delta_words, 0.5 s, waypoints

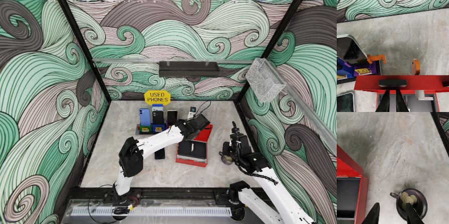R 346 724 350, 9 74 66, 99 1 -15, 36. L 133 678 459, 12 68 72, 99 0 -17, 11. Camera 894, 1 77 64, 100 -1 0

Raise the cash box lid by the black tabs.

R tipaway 0 close 1 L right 2 down 2 away 4 cw 1 close 1
